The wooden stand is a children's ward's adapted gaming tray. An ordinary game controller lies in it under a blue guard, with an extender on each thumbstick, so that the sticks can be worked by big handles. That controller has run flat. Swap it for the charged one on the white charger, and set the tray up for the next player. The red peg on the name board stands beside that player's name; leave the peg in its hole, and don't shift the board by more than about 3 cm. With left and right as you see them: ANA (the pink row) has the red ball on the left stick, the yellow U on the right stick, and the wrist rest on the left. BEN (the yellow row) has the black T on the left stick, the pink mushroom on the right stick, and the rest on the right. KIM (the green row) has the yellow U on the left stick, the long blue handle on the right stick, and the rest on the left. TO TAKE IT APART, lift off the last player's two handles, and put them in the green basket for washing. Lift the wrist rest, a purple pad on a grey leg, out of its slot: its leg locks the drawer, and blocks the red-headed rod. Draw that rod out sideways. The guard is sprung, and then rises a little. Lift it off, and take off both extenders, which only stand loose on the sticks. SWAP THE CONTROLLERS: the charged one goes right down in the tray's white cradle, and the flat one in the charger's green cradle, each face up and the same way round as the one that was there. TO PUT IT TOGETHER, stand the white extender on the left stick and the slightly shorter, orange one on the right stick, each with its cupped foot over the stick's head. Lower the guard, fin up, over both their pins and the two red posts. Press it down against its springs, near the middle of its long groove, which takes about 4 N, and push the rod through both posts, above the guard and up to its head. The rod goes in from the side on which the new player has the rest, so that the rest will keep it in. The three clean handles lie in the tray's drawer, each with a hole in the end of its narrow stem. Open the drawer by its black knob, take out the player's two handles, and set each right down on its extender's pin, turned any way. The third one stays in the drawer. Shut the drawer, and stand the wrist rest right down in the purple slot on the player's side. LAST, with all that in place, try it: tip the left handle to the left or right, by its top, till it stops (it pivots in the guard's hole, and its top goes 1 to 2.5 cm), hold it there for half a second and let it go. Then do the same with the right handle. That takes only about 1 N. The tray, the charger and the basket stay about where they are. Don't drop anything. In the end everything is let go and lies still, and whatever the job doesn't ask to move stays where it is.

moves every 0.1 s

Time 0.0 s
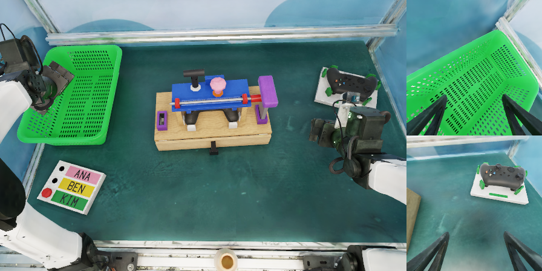C562 R584662342511562578599501485091 L385641366467574558562471573091

R499492497500496500500 L512497499499503501481
R498485494501492500500 L523494498499506501481
R495474491502487500500 L536490495498509502490
R493466491503484500500 L543483492498511504500
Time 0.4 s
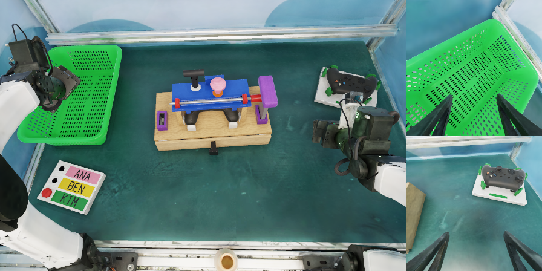C562 R584658340506562578600501492091 L393643366471576558566472569073

R490467490502482500500 L541476491500511505500
R489468491501481500500 L539472490500511506500
R488465492502480500500 L536475489499510506500
R488462491503479500500 L536479488498510506500
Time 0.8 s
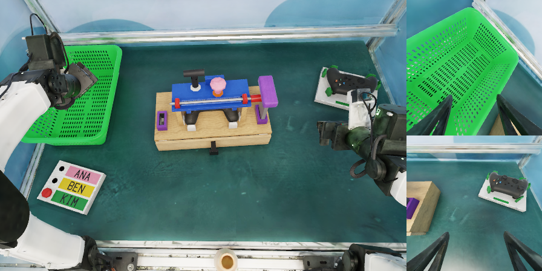C562 R583650336493562579600502507091 L407637364477575562576474560073

R487461490503479500500 L537480488498510507500
R486462489502478500500 L537479488498510507500
R485463488502478500500 L536477488498510507500
R485463487502478500500 L536476488499510507500
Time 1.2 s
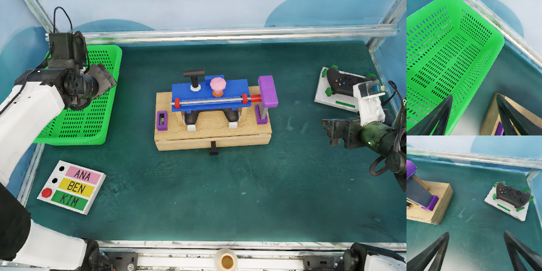C562 R581640334480560577597501524091 L422635361483577561583479551073

R485463485502478501500 L535472490500510507500
R485463485502478501500 L535467492501510507500
R485463484502478501500 L535464494503510507500
R484464483502478501500 L535465493503509507500
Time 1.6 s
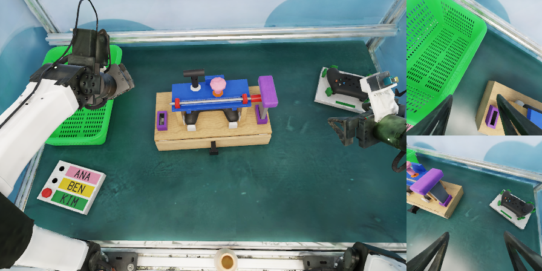C562 R579630331467559573591500541091 L436631359488578561590483540073

R484466483502478502500 L534467492502509507500
R485472484501481502500 L534467492502509507500
R486479485500483503500 L534468493503509507500
R487483486499485503500 L533472493502509507500
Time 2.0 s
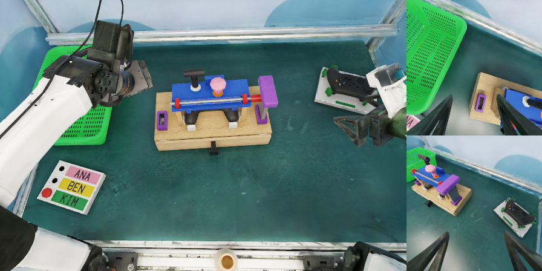C562 R577622328456558568584499555091 L450625356493577563595486528073

R489487489499489503500 L534475493501510507500
R491490492500493503500 L534477494501510507500
R492493494500495503500 L534480495500510508500
R494492496501497503500 L535481494500510508500
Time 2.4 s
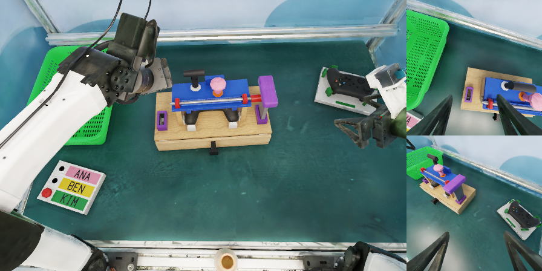C562 R576621327452558565581500559091 L464619354499577564598489516073

R495492497501497502500 L535481494500509508500
R495492498501497502500 L534480494501509508500
R495492498501497502500 L531481494501509508500
R496491498501498502500 L526483495501508508500
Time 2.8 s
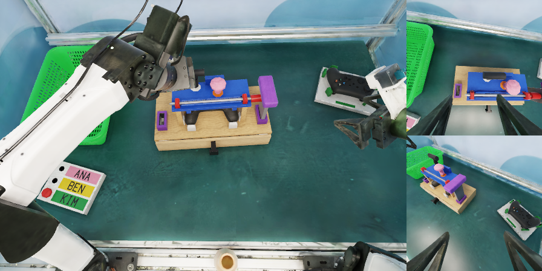C562 R576621326452559565580500560091 L478615351503577564600492504073

R496491498501498503500 L520485496501506508500
R496491498501498503500 L515487497501505507500
R496491498501498503500 L510488498501504506500
R496491498501498503500 L507489498501503506500
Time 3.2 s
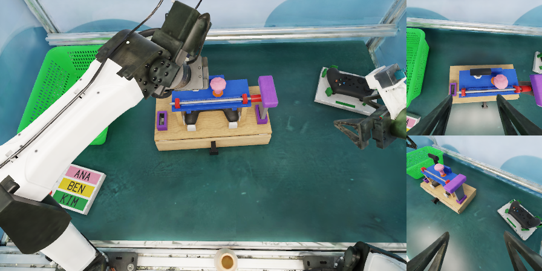C562 R576621326451559565580500560091 L485613350505577563600495497073

R496491498501498502500 L506489499501503505500
R496492499 L505490499501502505500
R497495499 L505491500502502505500
R498497499 L504490500502502504500
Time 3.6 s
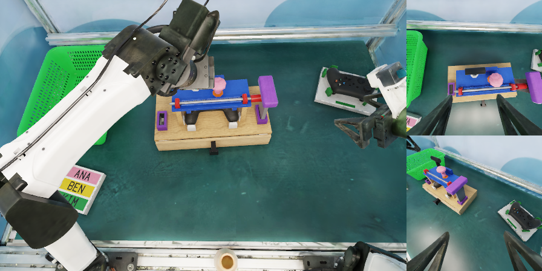C562 R575620326450558565580501560091 L488612349506578562600497494073

R498497499 L504490500502502504500
R498497499 L503490500502502504500
R498497499 L501491501502501504500
R498497499 L499493501502501504500
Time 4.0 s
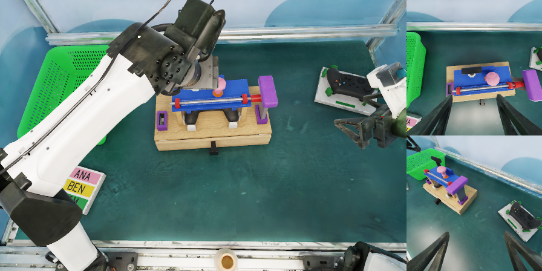C562 R575620326450558565580501560091 L490611349506578562600498492073

R498497500 L497493501502500503500
R499497500 L497492501503500503500
R499497500 L497492502503500503500
L497492502503500503500
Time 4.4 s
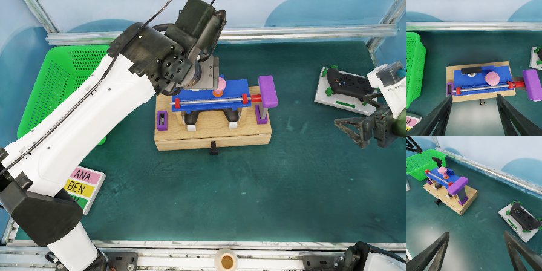C562 R575619326450557565579501561091 L490611349506578562600498492073

L497492502503500503500
L497492502503499503500
L497492502503499503500
L497493501502500502500
L497495501
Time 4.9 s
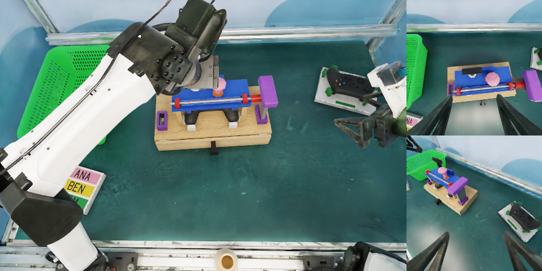C562 R575619326450557565579501561091 L490610349506578563600499492073

L498495501
L497495501
L498495501
L497495501
L497495501
L498495501
L498495501
L498495501
L498495501
L498495501
L498496501
L498497501
L498499501
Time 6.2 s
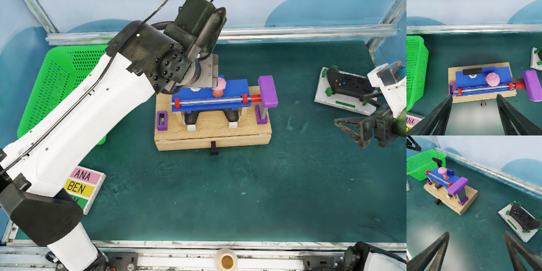C562 R575619326450557565579501561091 L489609349505577563600500492073

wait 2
L499503503503497501500
L498506505505495501500
L498510508507493501500
L498512508508492500500
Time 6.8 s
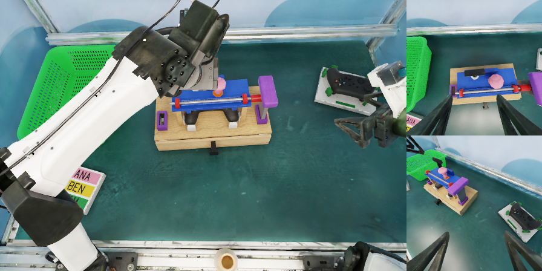C562 R575619326450557565579501561091 L489612350500576565600504495073

L497512514508492498500
L496512519509492497500
L496513522507493496500
L498515522506495497500
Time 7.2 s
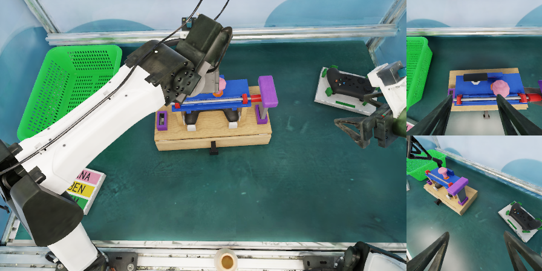C562 R575619326450557565579501561091 L489617354498572569600504499073

L498514520504496497500
L499518518502497498500
L500518515
L499517512
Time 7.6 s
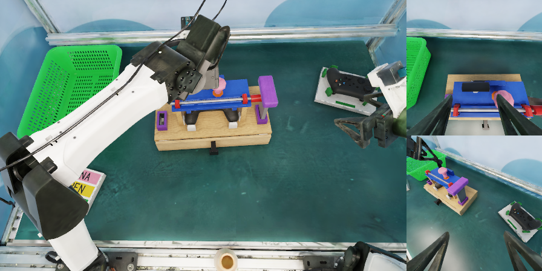C562 R575619326450557565579501561091 L488620359497571571600503502073

L499514508
L499512507
L500512508
L499515509
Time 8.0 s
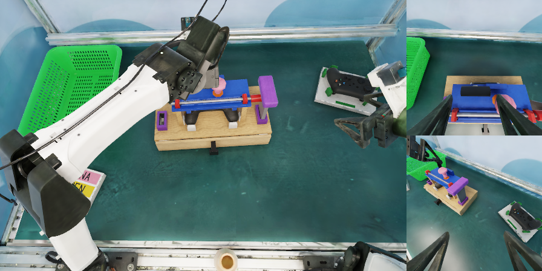C562 R575619326450557565579501561091 L488621360497570571600502503073

L499517509
L500515507
L500512504
L500510503
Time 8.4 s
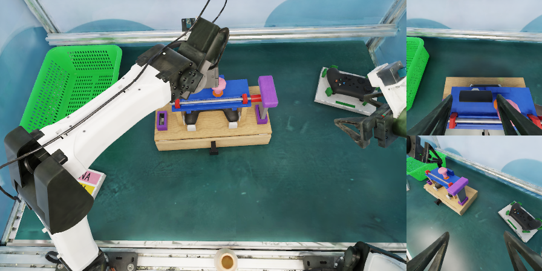C562 R575619326450557565579501561091 L488623362496570571600503503073

L500509502
L500509501
L500510501
L500509501
L500510501
L499509501
L499510501
L499510501
L499509501
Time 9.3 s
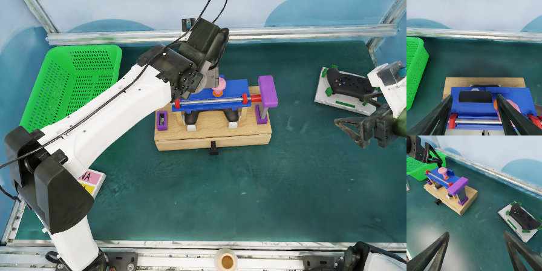C562 R575619326450557565579501561091 L488623362496570571600503503073

L500509501
L500508501
L500508501
L500508501
L500508501
L500508501
L500508501
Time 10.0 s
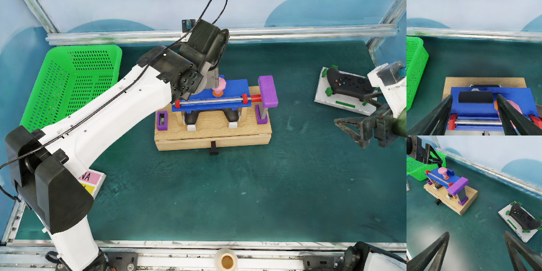C562 R575619326450557565579501561091 L488624362496570571600503503073

L500506501
L501503501
L501501501
L501502500
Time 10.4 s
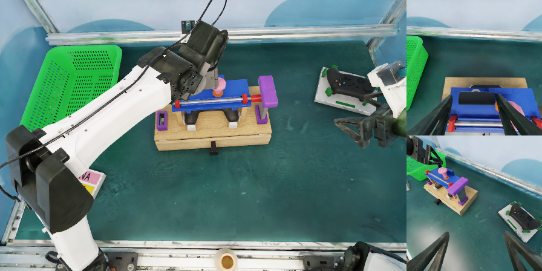C562 R575619326450557565579501561091 L488625362496570571600502503073

L501502500
L501502500
L501502500
L501502499500501500495
L501502500500501500495
L501501499500501500490
L502499500500501499490
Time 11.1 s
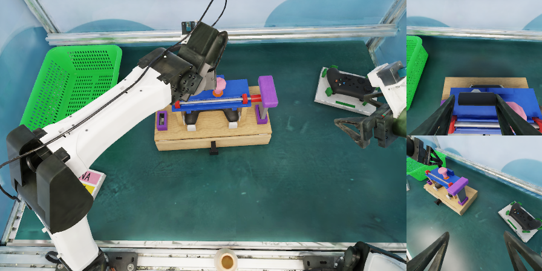C562 R575619326450557565579501561091 L488626362496570571600503503063

L501499500500500499490
L501499499500500499490
L501499500500500499490
L501499500500500499490
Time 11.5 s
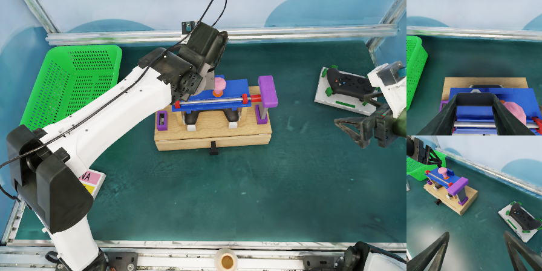C562 R575619326450557565579501561091 L488626362496570571600503503054

L501499499500500499495
L501499499500500499495
L501494500500500499495
L501488500500500499505
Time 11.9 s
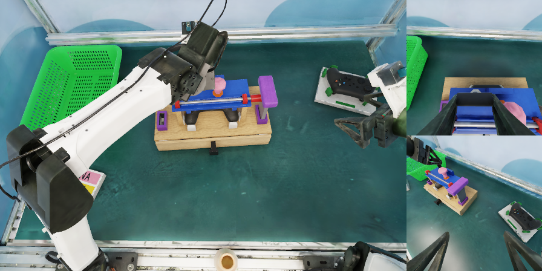C562 R575619326450557565579501561091 L488626362496570571600503503054

L501480500
L501472501
L500467500
L499467498
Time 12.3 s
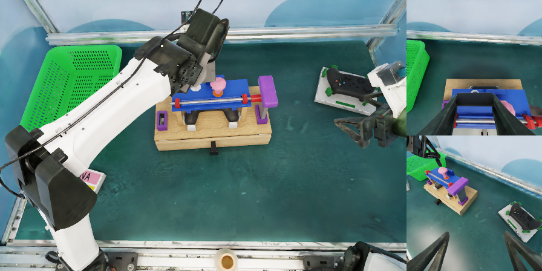C562 R575619326450557565579501561091 L489618363497569572600501503054

L499470497
L498474496
L497484495
L497493495497500502500
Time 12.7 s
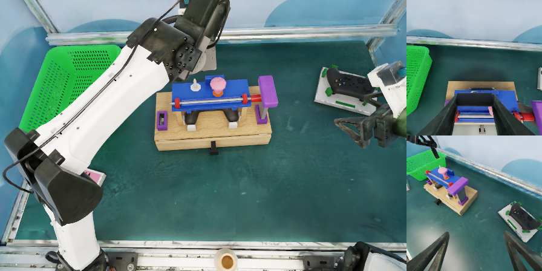C562 R575619326450557565579501561091 L489611364497569572600501503054

L497499495497500502500
L498498496
L499495497
L499493498
